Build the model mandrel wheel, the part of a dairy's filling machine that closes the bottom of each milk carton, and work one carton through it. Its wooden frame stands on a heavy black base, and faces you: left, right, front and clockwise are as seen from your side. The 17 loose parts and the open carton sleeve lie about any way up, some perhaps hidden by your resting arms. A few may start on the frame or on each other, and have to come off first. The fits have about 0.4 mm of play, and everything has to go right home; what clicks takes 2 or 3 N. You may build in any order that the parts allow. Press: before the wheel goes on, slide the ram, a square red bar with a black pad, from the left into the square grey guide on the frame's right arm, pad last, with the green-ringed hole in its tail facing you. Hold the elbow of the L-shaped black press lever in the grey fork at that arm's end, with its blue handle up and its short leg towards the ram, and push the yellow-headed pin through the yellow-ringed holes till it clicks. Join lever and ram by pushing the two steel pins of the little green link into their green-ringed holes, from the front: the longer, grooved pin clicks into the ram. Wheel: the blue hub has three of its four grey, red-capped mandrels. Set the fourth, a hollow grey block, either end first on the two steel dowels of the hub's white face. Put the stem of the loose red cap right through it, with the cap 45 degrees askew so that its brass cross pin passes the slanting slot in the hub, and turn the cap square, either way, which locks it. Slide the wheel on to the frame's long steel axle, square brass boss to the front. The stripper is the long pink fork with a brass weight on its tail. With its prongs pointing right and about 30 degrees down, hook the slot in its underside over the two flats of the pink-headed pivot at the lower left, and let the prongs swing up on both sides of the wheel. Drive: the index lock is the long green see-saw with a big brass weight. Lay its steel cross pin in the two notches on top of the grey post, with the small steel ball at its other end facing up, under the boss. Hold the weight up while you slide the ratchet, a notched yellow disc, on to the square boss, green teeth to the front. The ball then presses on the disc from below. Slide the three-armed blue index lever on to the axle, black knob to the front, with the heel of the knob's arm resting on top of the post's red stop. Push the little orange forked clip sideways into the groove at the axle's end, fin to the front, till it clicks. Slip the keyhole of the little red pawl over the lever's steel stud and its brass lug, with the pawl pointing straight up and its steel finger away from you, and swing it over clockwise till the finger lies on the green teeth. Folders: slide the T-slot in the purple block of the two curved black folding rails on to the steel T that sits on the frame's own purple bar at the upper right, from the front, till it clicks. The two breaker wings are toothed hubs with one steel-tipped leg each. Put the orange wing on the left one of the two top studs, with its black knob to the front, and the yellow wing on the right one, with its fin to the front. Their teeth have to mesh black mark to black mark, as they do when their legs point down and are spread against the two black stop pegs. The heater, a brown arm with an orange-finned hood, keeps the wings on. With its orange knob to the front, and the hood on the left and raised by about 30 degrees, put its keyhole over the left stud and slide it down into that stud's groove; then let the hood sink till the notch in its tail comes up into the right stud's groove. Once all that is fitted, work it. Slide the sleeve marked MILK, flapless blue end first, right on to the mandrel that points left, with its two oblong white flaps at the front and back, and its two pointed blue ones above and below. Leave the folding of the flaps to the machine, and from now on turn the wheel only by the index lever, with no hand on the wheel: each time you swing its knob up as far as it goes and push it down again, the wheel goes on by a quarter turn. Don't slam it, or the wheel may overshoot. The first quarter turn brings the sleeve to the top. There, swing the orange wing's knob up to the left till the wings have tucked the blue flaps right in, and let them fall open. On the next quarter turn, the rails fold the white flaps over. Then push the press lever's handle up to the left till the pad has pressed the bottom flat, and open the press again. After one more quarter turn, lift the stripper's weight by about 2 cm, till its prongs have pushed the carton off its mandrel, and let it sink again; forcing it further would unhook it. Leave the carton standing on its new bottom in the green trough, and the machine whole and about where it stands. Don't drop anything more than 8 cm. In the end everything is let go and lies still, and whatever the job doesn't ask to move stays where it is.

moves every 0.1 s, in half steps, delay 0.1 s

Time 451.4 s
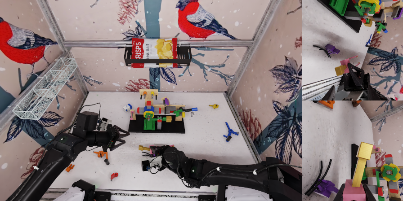C547 R492668331437541566504417556023 L468645334576557531548419533044

R501414516533502522490 L554500489483504479500
R495422514523502523490 L534498498491502488500
R495428512517504521490 L520498501496502492500
R497436510513504521490 L510494505
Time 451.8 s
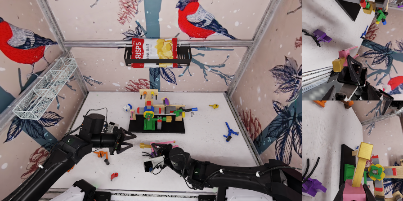C547 R493665333435533569503411545023 L474645331582552524541418540044

R499438510511504521490 L508494504
R497438510511504521490 L506496502
R496438508511504521490 L506496502
R496438508511504521490 L506496502
